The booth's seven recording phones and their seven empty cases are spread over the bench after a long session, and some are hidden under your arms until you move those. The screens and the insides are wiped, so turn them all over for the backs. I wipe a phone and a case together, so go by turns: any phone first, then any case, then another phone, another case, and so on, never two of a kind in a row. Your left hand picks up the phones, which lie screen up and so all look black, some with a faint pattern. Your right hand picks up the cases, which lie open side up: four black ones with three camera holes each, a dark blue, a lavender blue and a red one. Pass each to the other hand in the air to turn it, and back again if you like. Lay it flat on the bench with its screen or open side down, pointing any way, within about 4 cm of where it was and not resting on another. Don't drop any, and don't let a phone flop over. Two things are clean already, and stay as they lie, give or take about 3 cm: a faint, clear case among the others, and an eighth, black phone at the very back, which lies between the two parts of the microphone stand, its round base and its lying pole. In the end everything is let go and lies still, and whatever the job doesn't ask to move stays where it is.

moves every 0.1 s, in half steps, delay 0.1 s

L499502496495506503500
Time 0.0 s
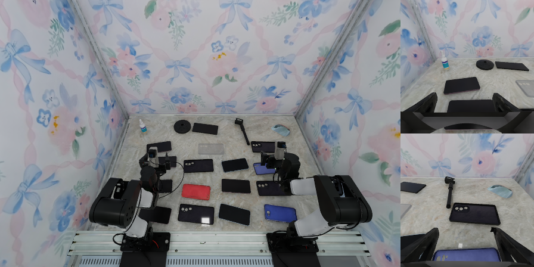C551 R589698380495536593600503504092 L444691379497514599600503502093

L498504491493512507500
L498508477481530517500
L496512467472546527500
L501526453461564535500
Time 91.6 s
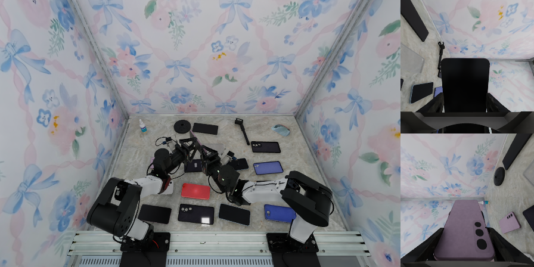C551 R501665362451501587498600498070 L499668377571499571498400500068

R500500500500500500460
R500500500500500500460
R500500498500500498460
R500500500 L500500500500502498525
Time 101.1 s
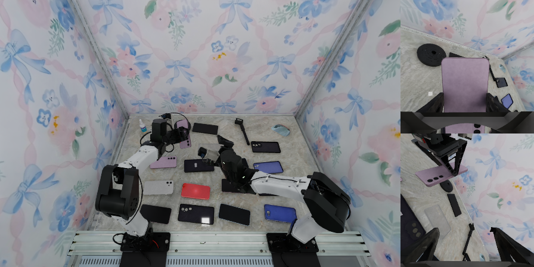C551 R516671374472528592553424539091 L477682403548553570586454476068

R576588559426556549500 L420570513484564597490
R586584549428562549500 L420580515479574590490
R592580540430568550500 L419586509476580585490
R593582534434572549500 L418588495471588576490
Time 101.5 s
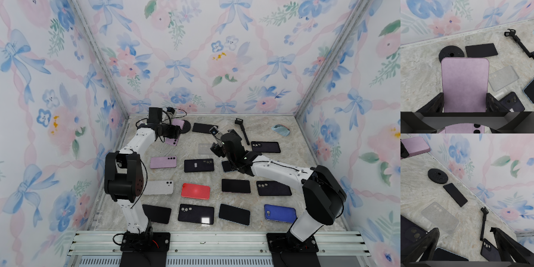C551 R526674385486545588579452537091 L466689411538573557589489455068

R594582532436576547500 L416586480467594569490
R590588531439576545500 L418582462463600558490
R589590533441578542500 L419578446460604549490
R591592527446580541500 L428578427459598535490
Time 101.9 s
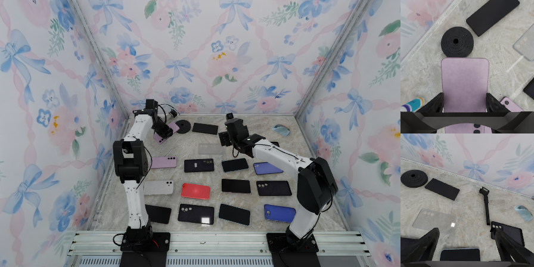C551 R540678397503565576599487507091 L451702416528590533557512419068

R593590524448582539500 L438578417457590524490
R597590512450586537500 L461582417461568513490
R601588505453590536500 L479586427469548504490
R605586493453592532500 L493576438476530499490
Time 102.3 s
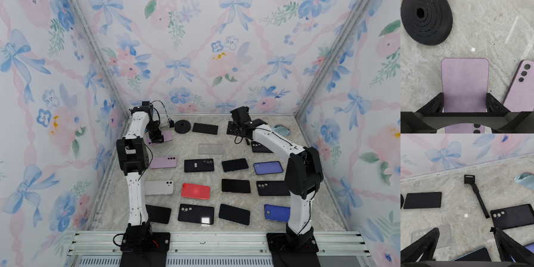C551 R552683407513577563596507472091 L443712411524596514527507404068

R609586484454594530500 L499568451480518496490
R611586470454596528500 L496550465485508495490
R613584460454598526500 L497538471487504495490
R614582446455602524500 L498534469487502495490
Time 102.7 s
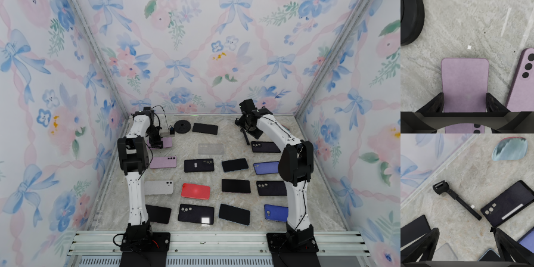C551 R571690413522588542565519426091 L443720408524597509517505402068

R611580438455604522500 L496534467485500495490
R604576426454600518500 L497530463483500495490
R595572418455596514500 L498524465483500495490
R570562418458574508500 L499522463483500495490
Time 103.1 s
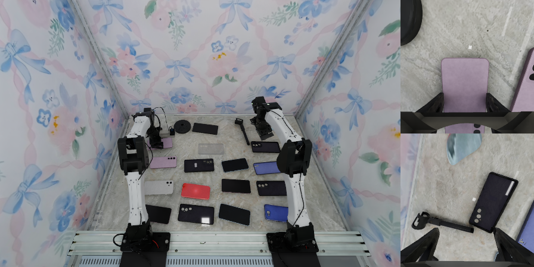C551 R588696414525594522519517403091 L443721409524597510517506402068

R548552419460556505500 L497522463483500495490
R524540429465532502500 L497522461483500495490
R511532443472518499500 L497522461481500494490
R505532450472508499500 L499520463483500495490
